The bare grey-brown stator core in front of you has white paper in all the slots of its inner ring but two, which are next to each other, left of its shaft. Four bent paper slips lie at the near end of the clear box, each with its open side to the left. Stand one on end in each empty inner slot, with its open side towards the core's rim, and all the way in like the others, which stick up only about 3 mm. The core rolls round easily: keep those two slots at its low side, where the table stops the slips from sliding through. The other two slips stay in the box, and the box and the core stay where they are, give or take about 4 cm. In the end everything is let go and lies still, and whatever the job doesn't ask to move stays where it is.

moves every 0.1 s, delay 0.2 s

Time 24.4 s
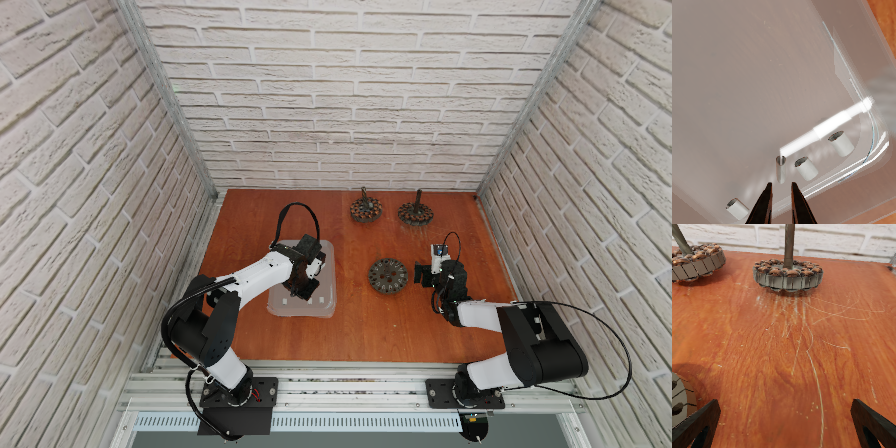C550 R586700373503549587600498498093 L474705345510599513585499447013

L499503498499500501506
L497506497499499501506
L496510496498499501500
L496511496498498502500
L498508498
L499508499
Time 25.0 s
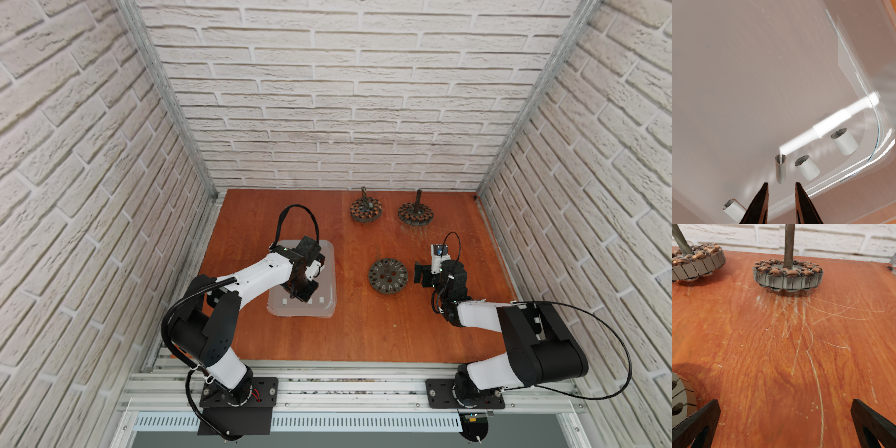C550 R586700373503549587600498498093 L474707344509599512585499447018

L499511499498499502500
L499511499498499502500
L499512499
L499514499498499502500
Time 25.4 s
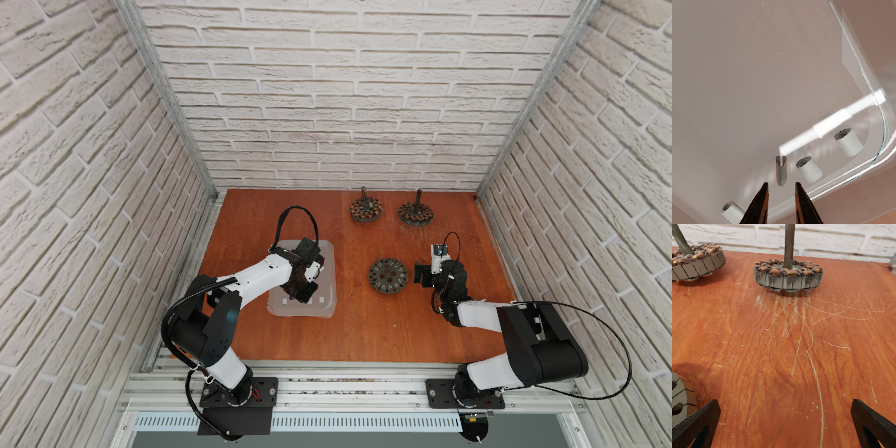C550 R586700373503549587600498498093 L473708344509599512585499447018

L498514498497499502500
L499512499498499502500
L499510499498499502500
L499509499498499502500
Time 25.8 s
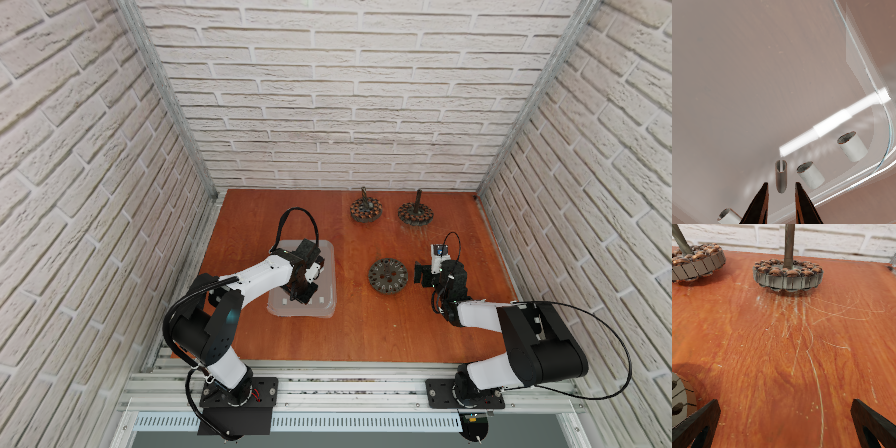C550 R586700373503549587600498498093 L473710344509599512585499447018

L499508498498499502495
L498508498497499502495
L498508498497499502494
L499507498498499502495
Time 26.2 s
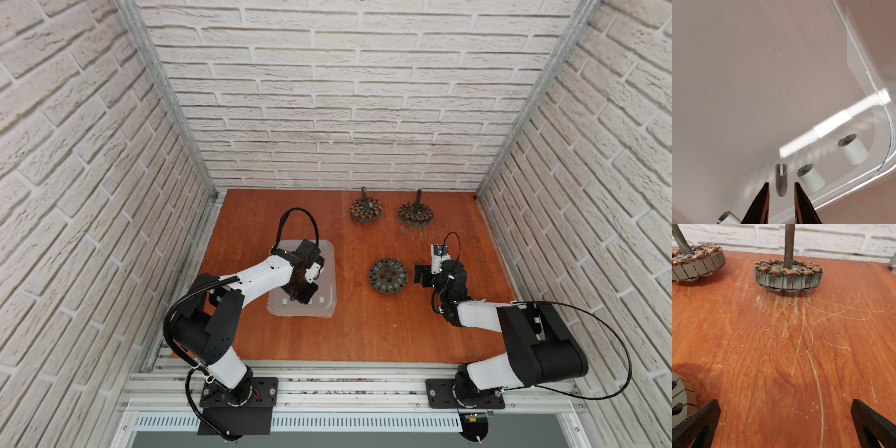C550 R586700373503549587600498498093 L474710344509599513585499447016

L499503499499499501495
L500501500500499500495
hold
hold
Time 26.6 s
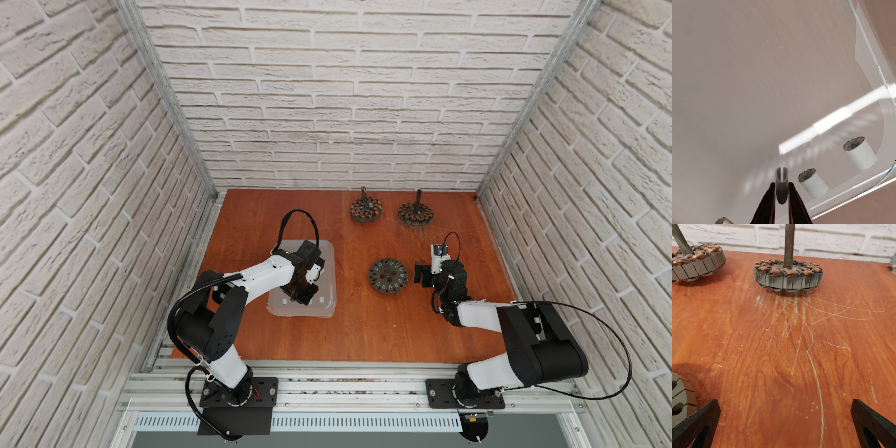C550 R586700373503549587600498498093 L473712344508599511585499448008

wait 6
L497497498499499501500
L495495497499499503500
L490492498499495506500
L484489499500491510500
L482486501503487515500
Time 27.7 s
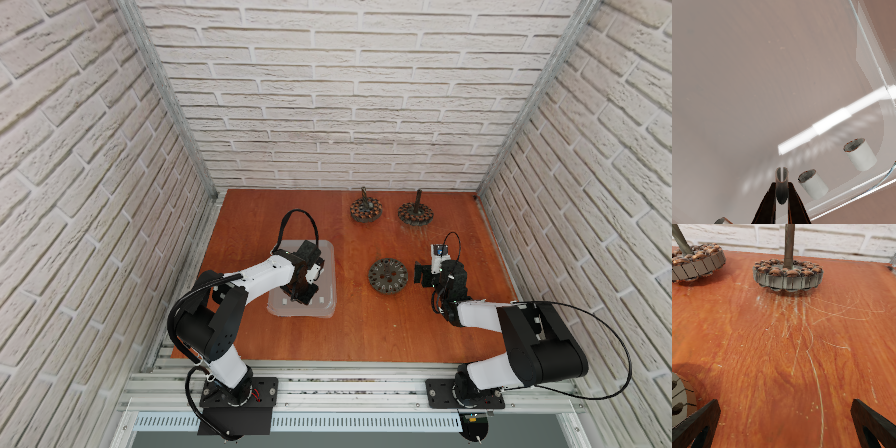C550 R586700373503549587600498498093 L473712344508599511586499449008

L484483503505486518500
L487482506507485520500
L487483506507485521500
L485485506507483523500
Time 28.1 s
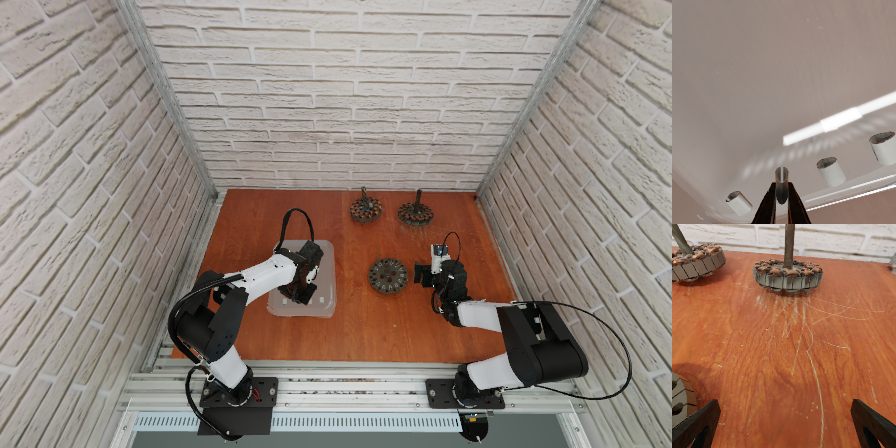C550 R586700373503549587600498498093 L470709342495599512590510458008

L483486504507483524500
L482486504508483524500
L481486504508483524500
L480486504508483525500
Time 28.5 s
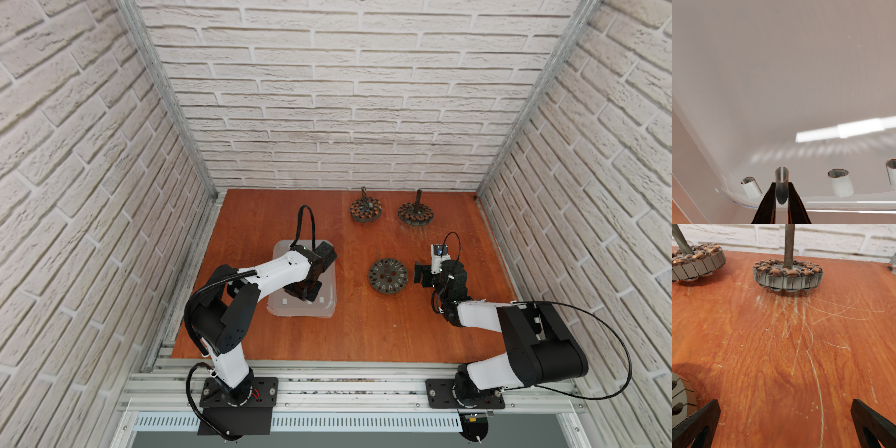C550 R586700373503549587600498498093 L471707344475595516592529472008

L481486504508483525500
L481487503508484525500
L481487501507484526500
L484490503507487524500
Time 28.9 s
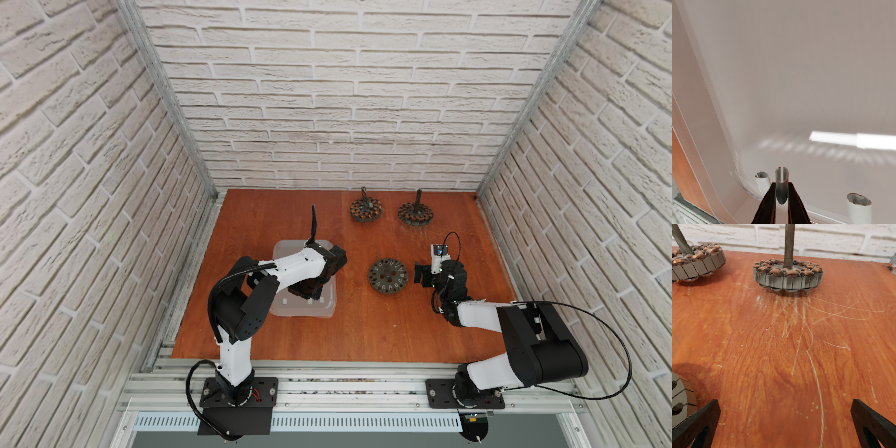C550 R586700373503549587600498498093 L470707345454587516587548489008

L488492504506490521500
L489491503504493517500
L491491503503496513500
L492491502502498511500
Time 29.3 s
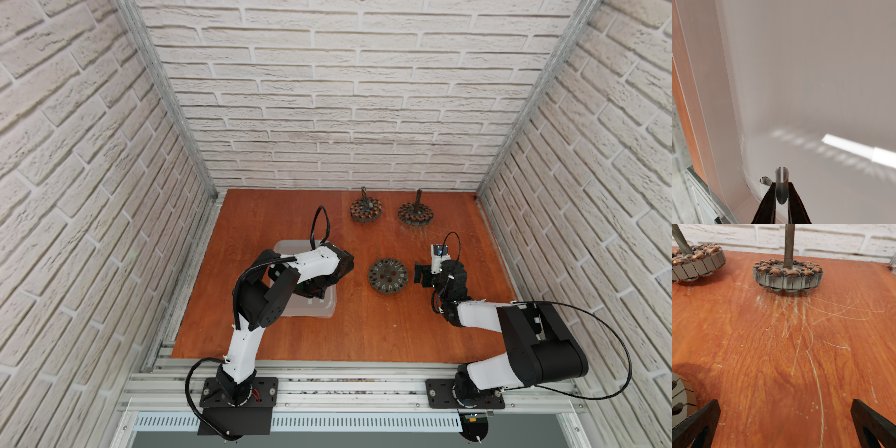C550 R586700373503549587600498498093 L470709346438577513578562504008

L493493502501499510500
L494493502500500509500
L493494501499501509500
L492493499498501508500
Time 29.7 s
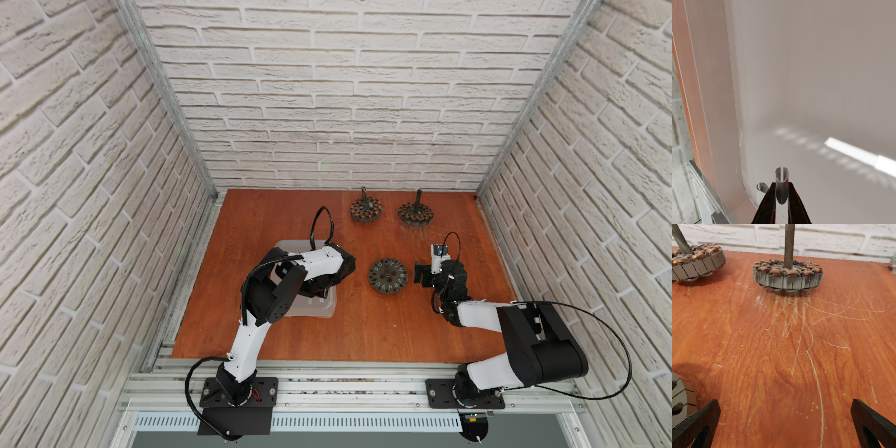C550 R586700373503549587600498498093 L470710347434574512575566509008

L492492498498502508500
L492491498498502507500
L493491498498502507500
L493491498498502507500
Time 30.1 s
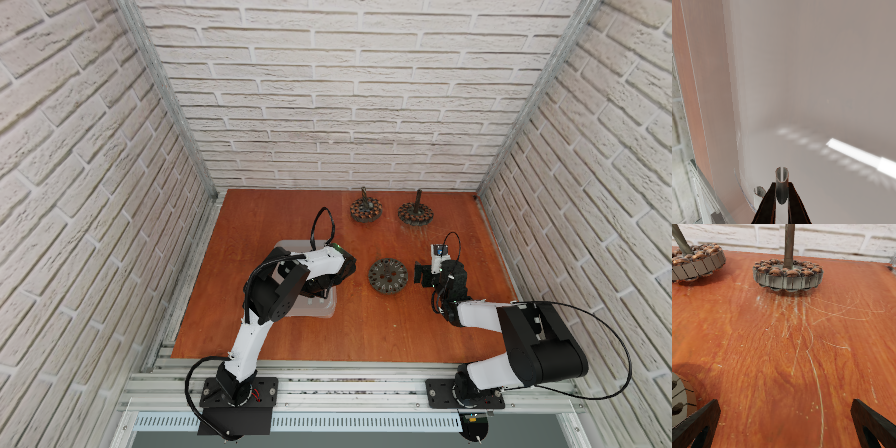C550 R586700373503549587600498498093 L470711347432573511574567509008

L493491498498502507500
L493491498498502507500
L494492499498501506500
L496493499499501504500
L497495500
L498497499
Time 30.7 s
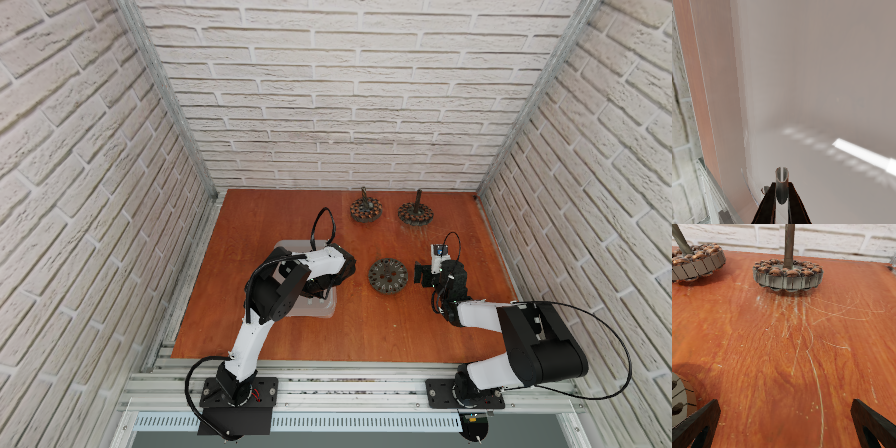C550 R586700373503549587600498498093 L469710347429570511571570508008

L499498499
hold
hold
hold
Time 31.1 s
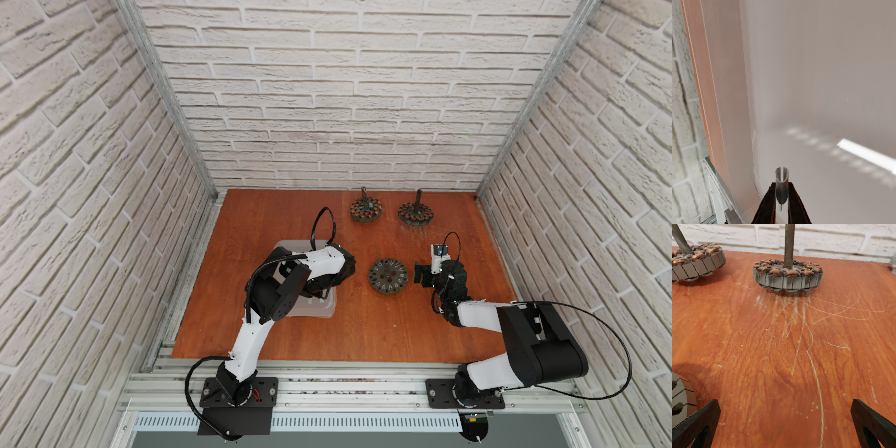C550 R586700373503549587600497498093 L468709347428568511569572507008

L501502500
L501504500
L501505500
L500506500
L500506500
L500507500
L500507500
L500507500
L500507500
L500506500
L500506500500500500507
L501504500500500500507
L500503500500500500506
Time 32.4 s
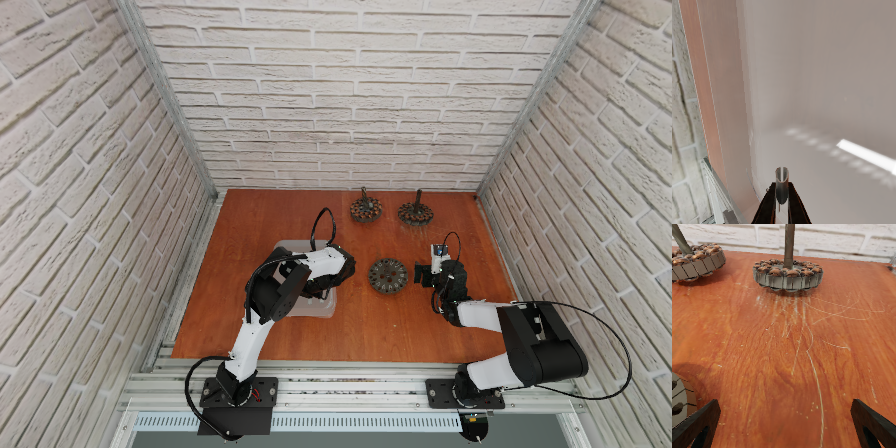C550 R586700373503549587600497498093 L468710347428569512570571507008

hold
hold
hold
L502500500
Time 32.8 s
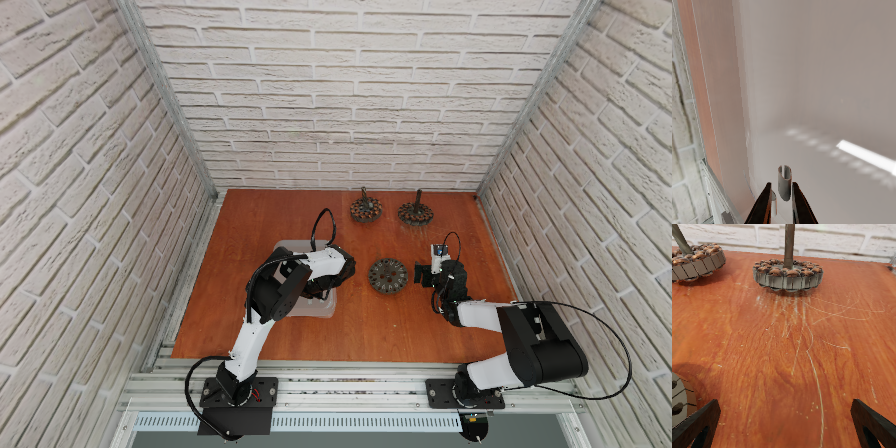C550 R586700373503549587600497498093 L468711347428569512569572507014

L504499500
L506498500
L508498500
L512498497496499497500
L514499495493499494500
L514497494489498489500
L513496493486497484500
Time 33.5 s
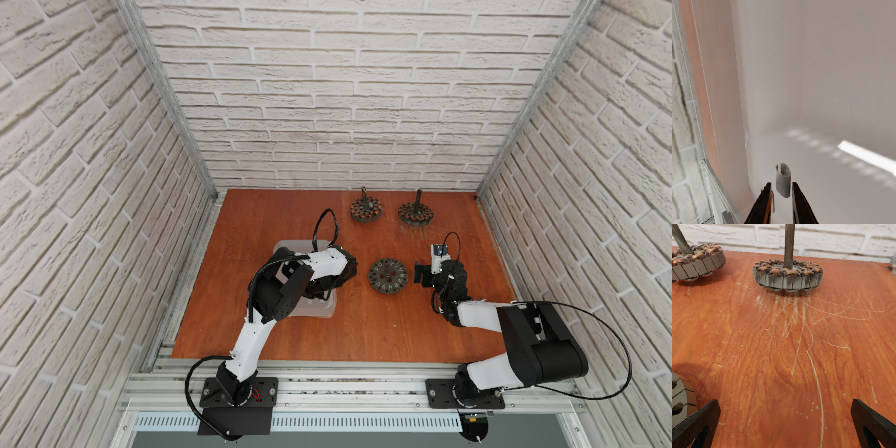C550 R586700373503549587600497498093 L469711347428568512569572507014

L512493494484496479513
L511491495484494475513
L513489497484493470508
L516489498485494469500
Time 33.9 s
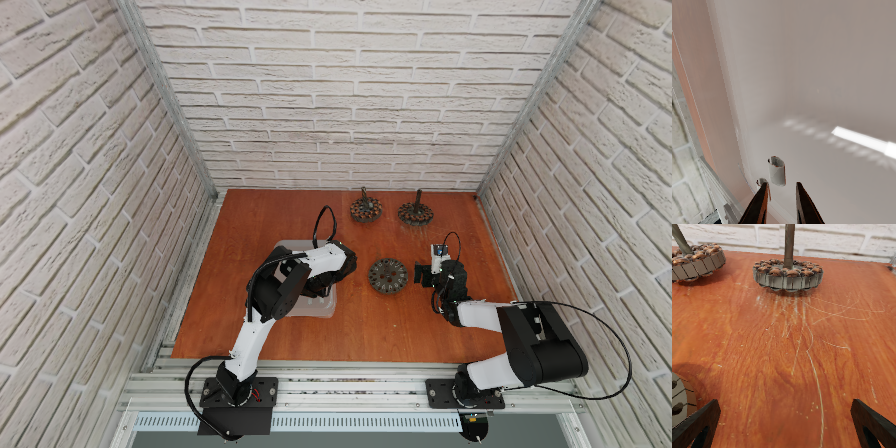C550 R586700373503549587600497498093 L471709347434575503575566501023

L515487501486495469500
L514484503487495469500
L512483504488495468500
L511481504488495468500
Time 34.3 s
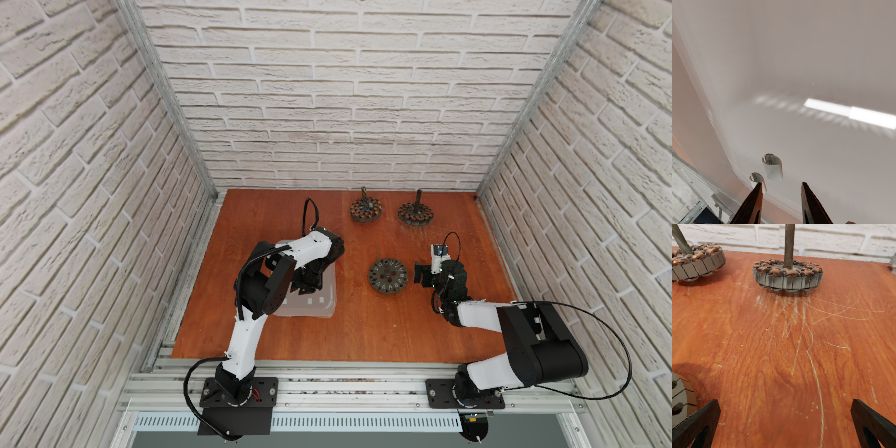C550 R586700373503549587600497498093 L471708347454588485589546500027

L509481504489496470500
L508482505490496471500
L506485504493497476500
L505488503494498481500
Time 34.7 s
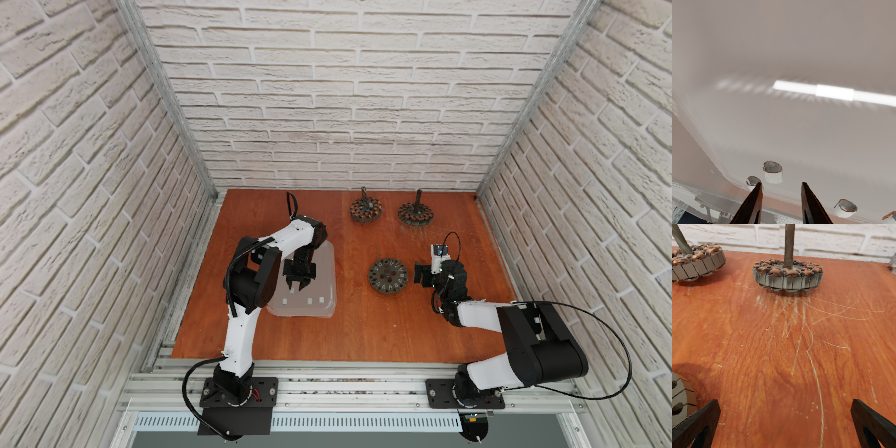C550 R586700373503549587600497498093 L470706350479593471597523504027

L505490503496498485500
L504491504497498488500
L504492503498499490500
L503495501497499492500
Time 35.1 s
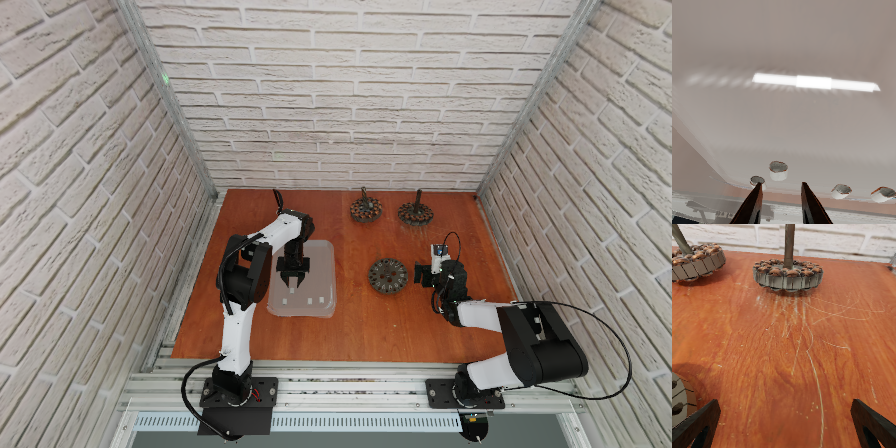C550 R586700373503549587600497498093 L468705351493594466599510507027

L503497500497499493500
L503497500497500494500
L503496500498500495500
L504495500499500495500
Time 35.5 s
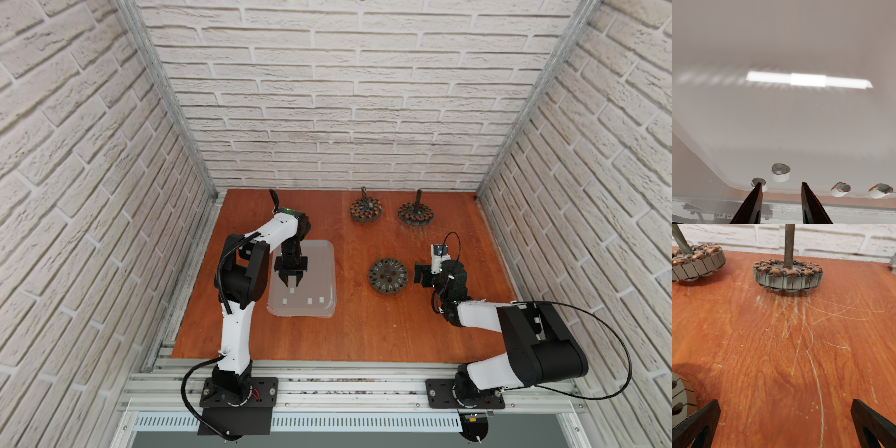C550 R586700373503549587600497498093 L468705352497593464599507508027

L505494500499500495500
L505494500499500495500
L505494500499500495500
L504494500499500496500
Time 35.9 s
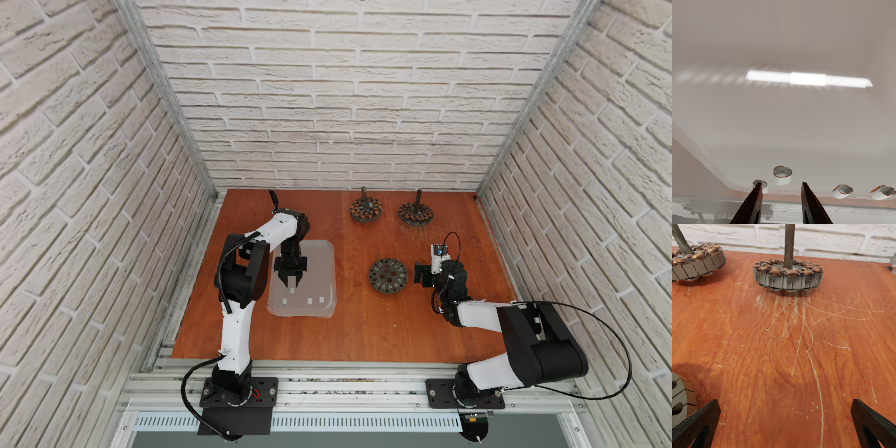C550 R586700373503549587600497498093 L467706352497593464599506508027

L503495501
L502496500
L501498500
hold
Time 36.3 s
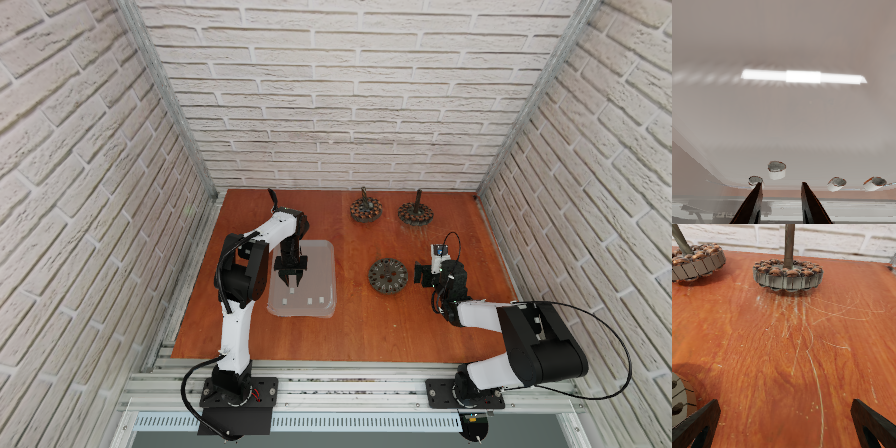C550 R586700373503549587600497498093 L468705352501593463600503508027

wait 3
L497503500
L496506499500501500500
L496506498
L497509498500502501495
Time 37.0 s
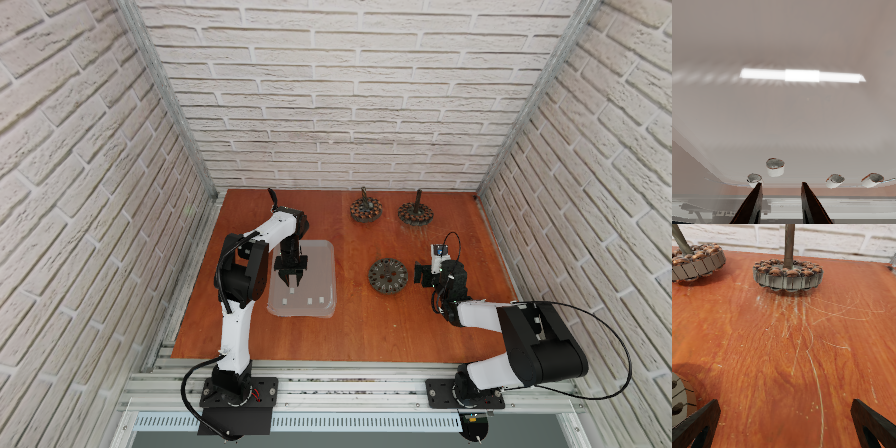C550 R586700373503549587600497498093 L468704352501593462600502508027

L497511498501502501495
L498512499
L498513499
L498513500
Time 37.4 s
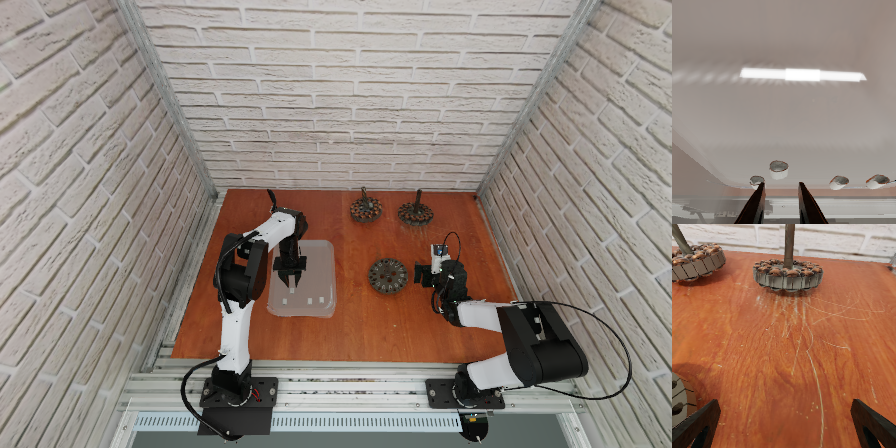C550 R586700373503549587600497498093 L468705351501592462600502507023

L499511500
L499510500
L499508501
L498508500
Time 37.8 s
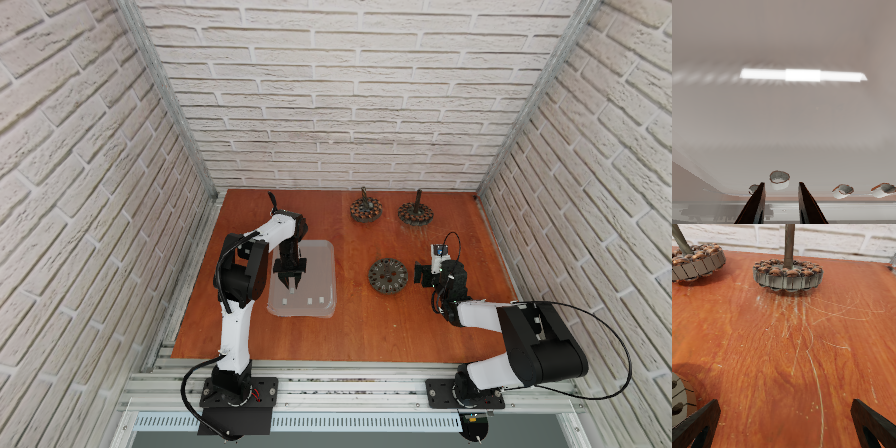C550 R586700373503549587600497498093 L467707351501593462600501507023

L498507499500501501495
L498507499500501501495
L498507499500501501494
L498507499500501501494
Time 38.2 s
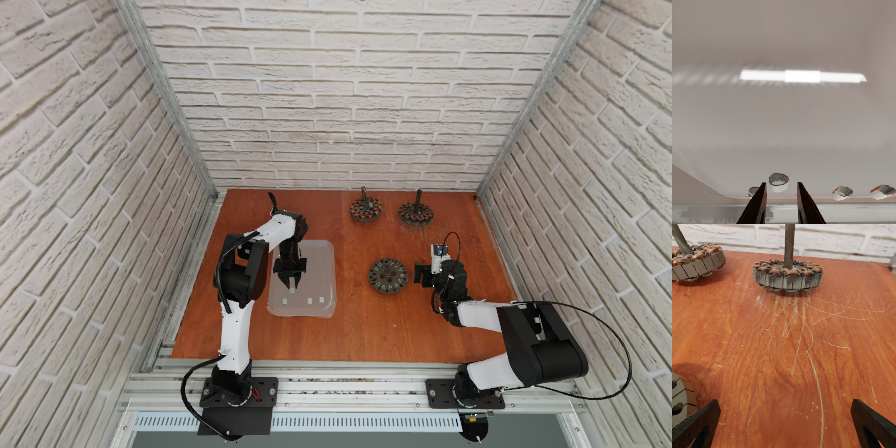C550 R586700373503549587600497498093 L467707351501593463600501507020

L499506499500501501494
L499505500500501501495
L499504500500501501495
L499504500500501501495
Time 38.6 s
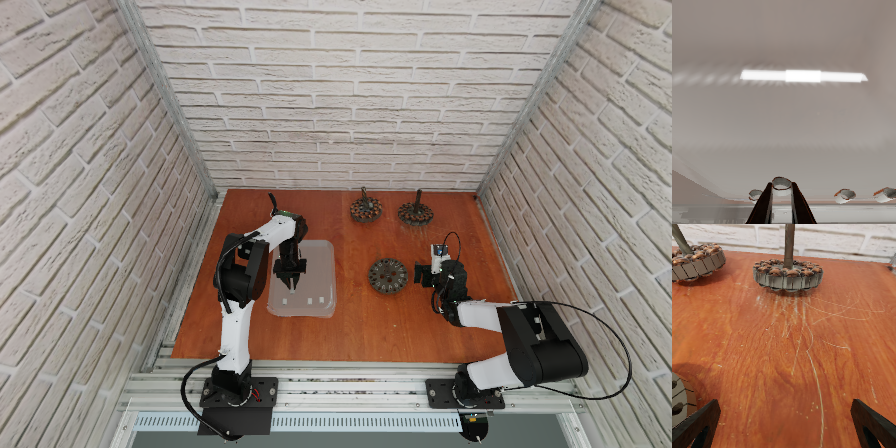C550 R586700373503549587600497498093 L467708351501593462600501506012

L500504500
L499504500500500501507
L499504501
L499504501
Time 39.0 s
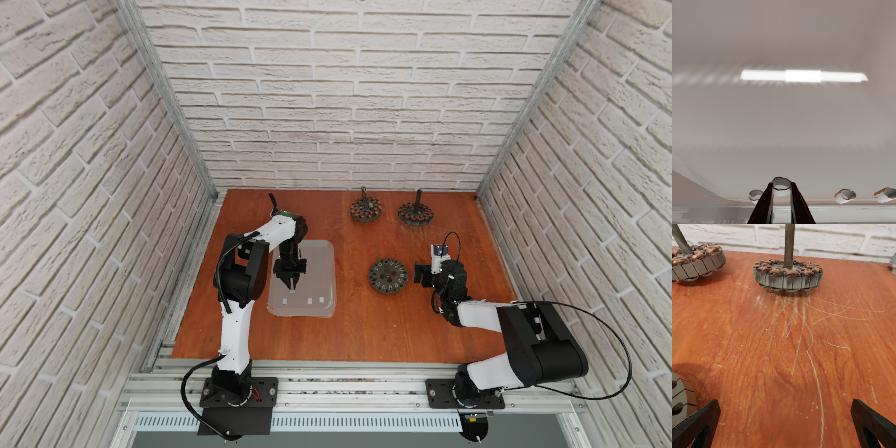C550 R586700373503549587600497498093 L467708351501593462600501506011

L499504500
L499504500
L499503501
L499503501
L499503501
L499503500
L499503501
L499504500
L499503500
L499503500
L499504501
L499502501
L499500501
L499500500500500501514
L500500500500500501510
L500500500500500500505
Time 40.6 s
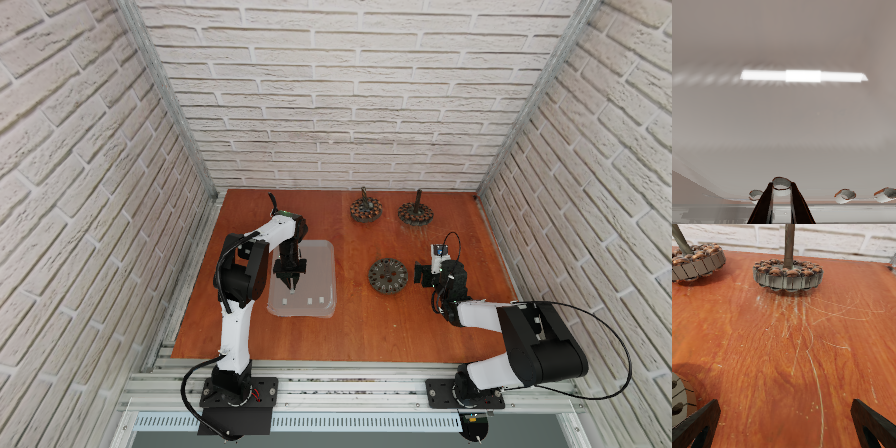C550 R586700373503549587600497498093 L467708351501593463600501506014

L500500500
L500501500
L500502500
hold
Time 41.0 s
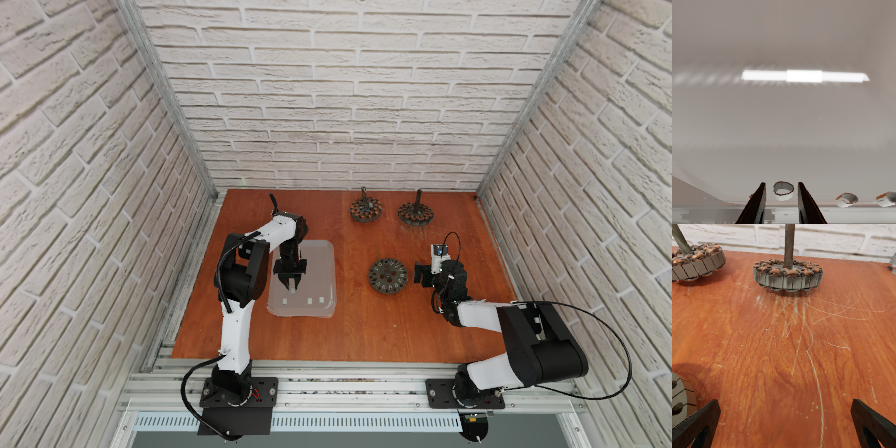C550 R586700373503549587600497498093 L467709351500593462600502506022

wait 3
L501502500500500500495
L501502500500500500495
L501501501500500500494
L500501501501500500494
L499501501501500500494
L499501501501500501495
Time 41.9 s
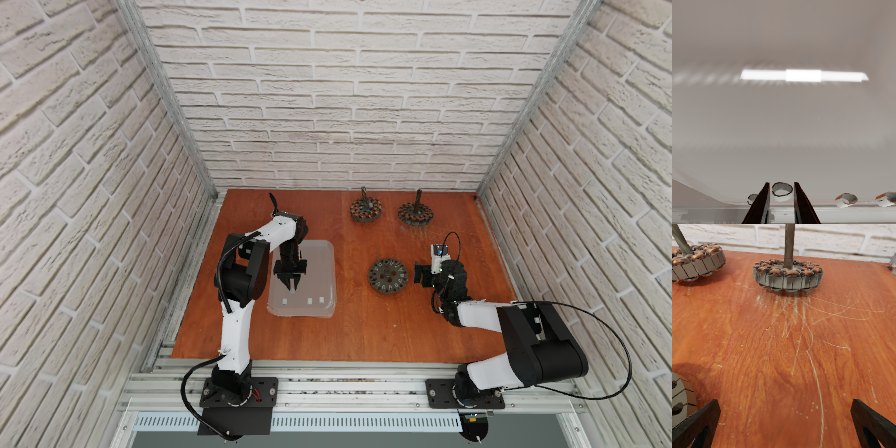C550 R586700373503549587600497498093 L467709351501593462600501506015

L499501501501500501495
L499501501501500501495
hold
L499501501501500501507
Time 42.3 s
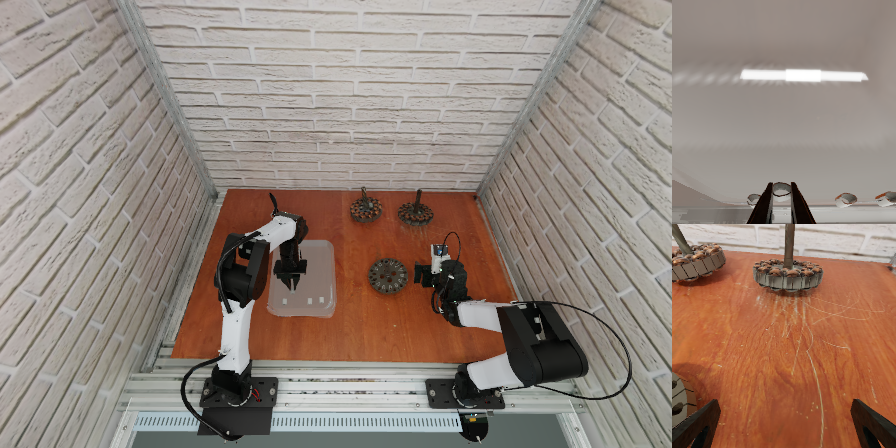C550 R586700373503549587600497498093 L467709351501592462600501506012

hold
hold
hold
hold
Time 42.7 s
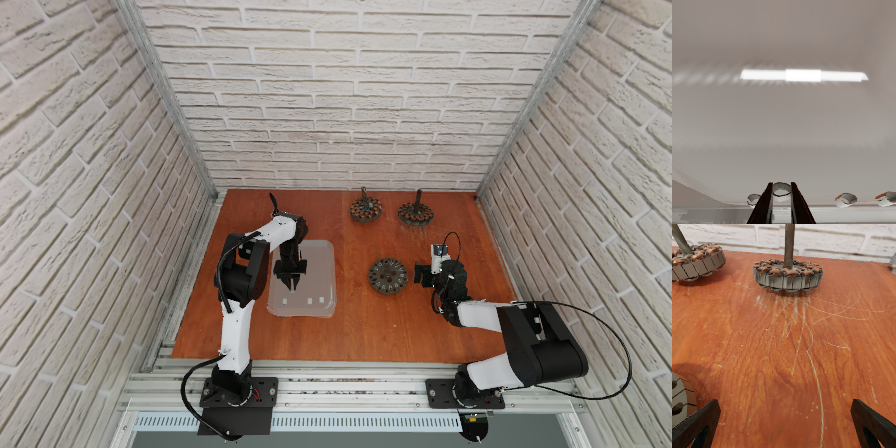C550 R586700373503549587600497498093 L467709351501592462600501506012

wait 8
L501497508506499500500
L503494514510497500500
L508485518518497499500
L513475521525496498500
L520467525531496496500
L528460529534496494500
L533456527534496493500
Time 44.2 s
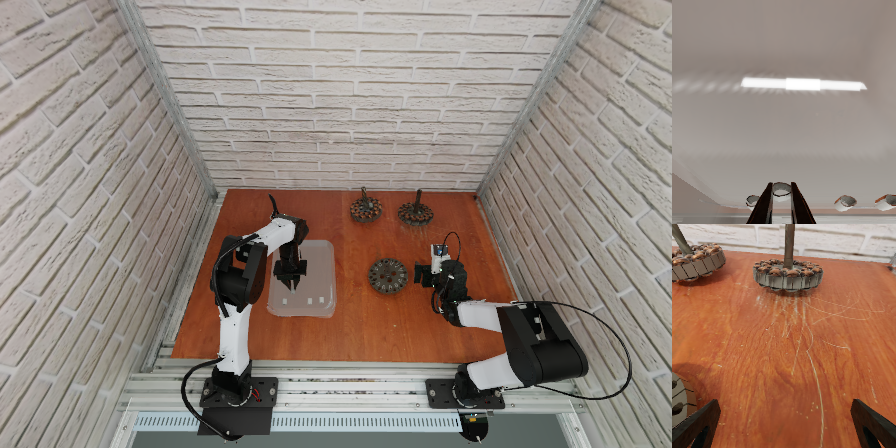C550 R586700373503549587600497498093 L468709351501596471600501507012

L535457525533496493500
L536459524532496493500
L536460524532496492500
L536460525532496491500
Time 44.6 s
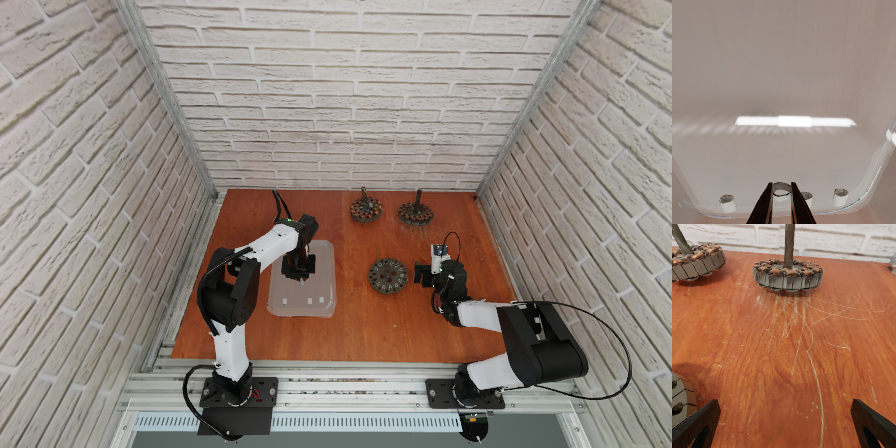C550 R586700373503549587600497498093 L477704355504600500600496507012

L537458525533496491500
L539457526534496490500
L540455526535496489500
L540454527535496488500
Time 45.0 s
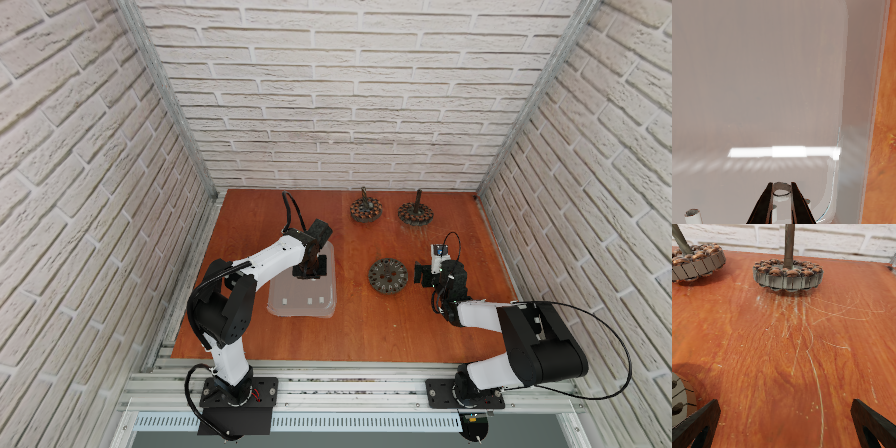C550 R586700373503549587600497498093 L486702357507597523600492505012

L541452528535496488500
L542451528536496487500
L542449526536497486500
L542448525536497486500
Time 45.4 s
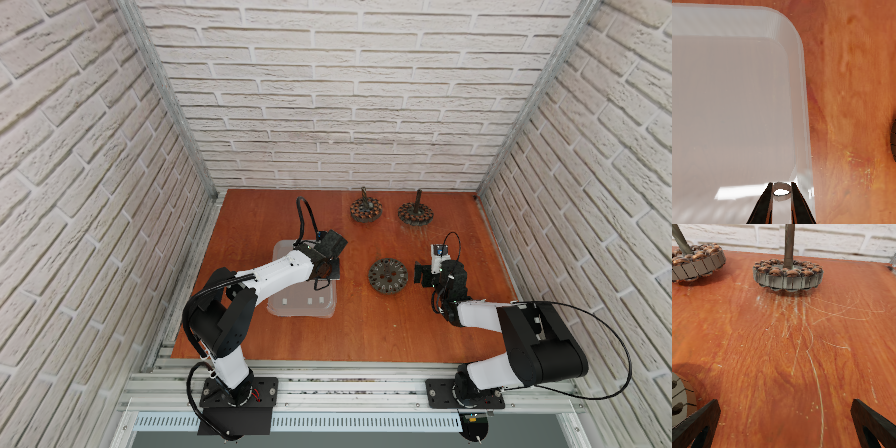C550 R586700373503549587600497498093 L497702360510588546599488501012

L542444525537497485500
L544443525537497484500
L543446523536497484500
L542451521535497485500
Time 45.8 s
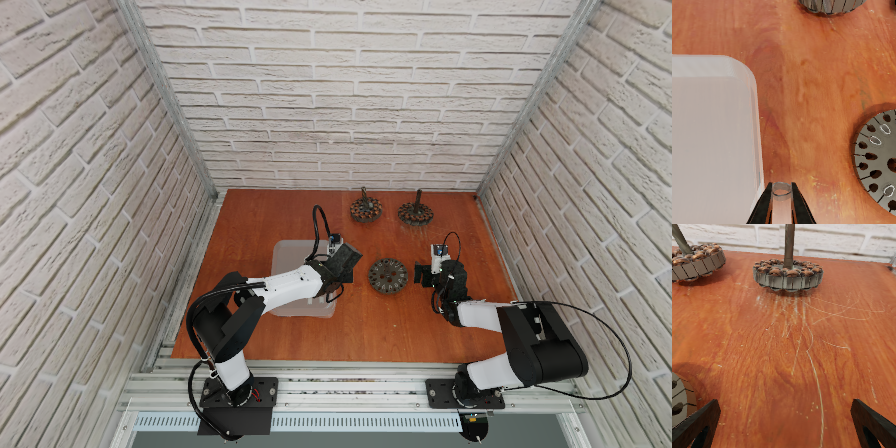C550 R586700373503549587600497498093 L507701363515572567599484495012

L541455519534498486500
L538466514529499489500
L536474510524499492500
L536477508518500492500
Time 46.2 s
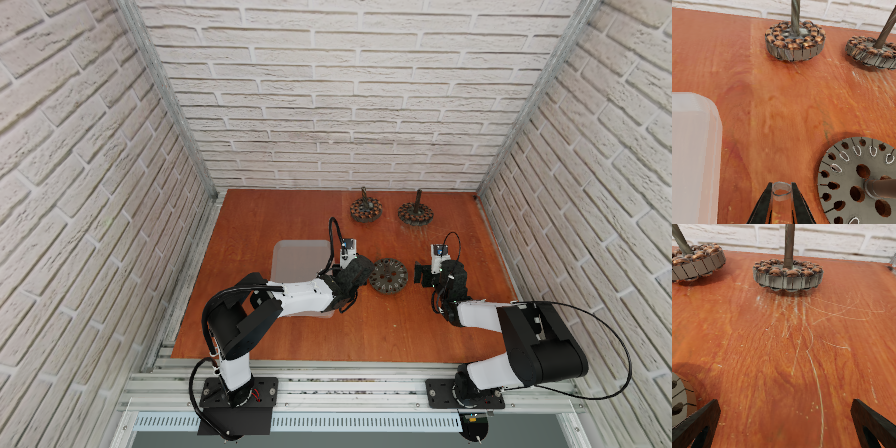C550 R586700373503549587600497498093 L519700367519552583598480490012

L538477508514501492500
L531468510512501491500
L524460511511500489500
L517457510510500489500
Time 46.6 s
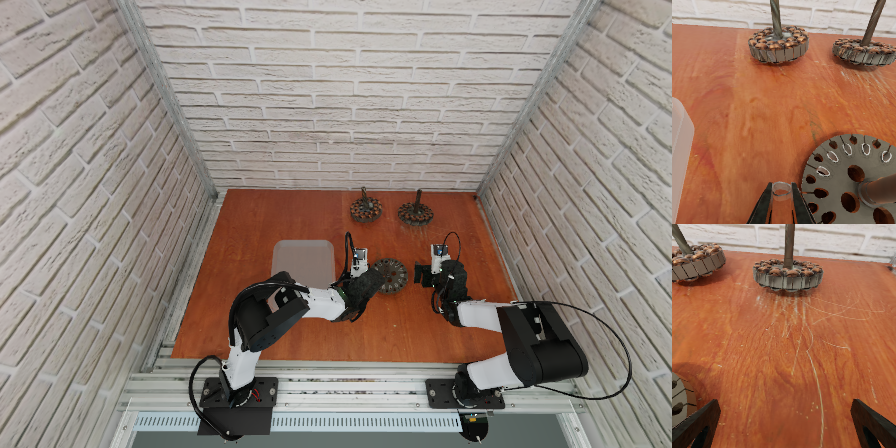C550 R586700373503549587600497498093 L526707367519544588598484487012

L515459509508500490500
L514461508508500490500
L514462508507500490500
L512474505506500491500
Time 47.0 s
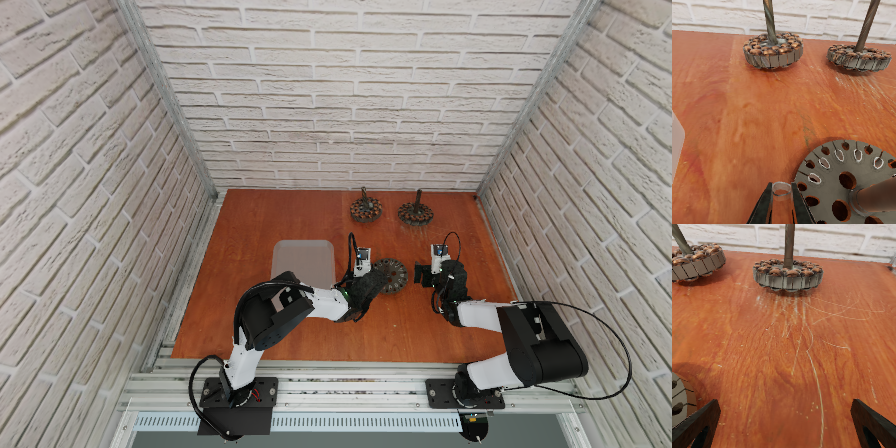C550 R586700373503549587600497498093 L528706368520541589598483486012

L509490501505501494500
L506506498503501496500
L505517497
L502523497
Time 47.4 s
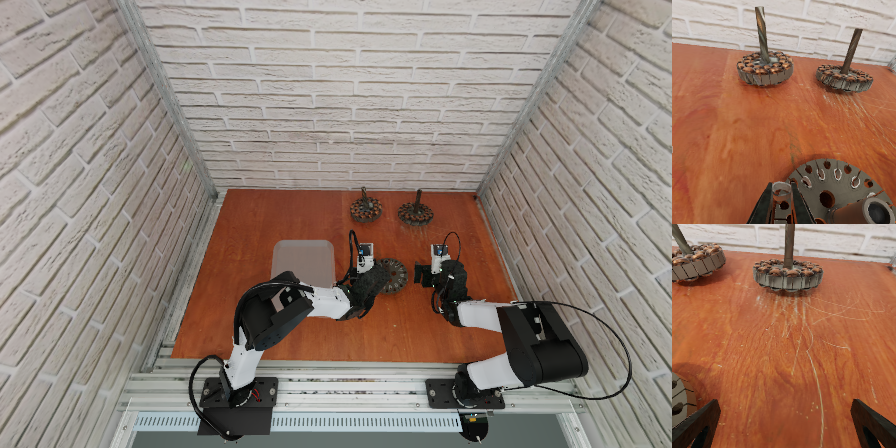C550 R586700373503549587600497498093 L532700370522535591596477485012

L500526495
L500522494
L501520494
L500517495
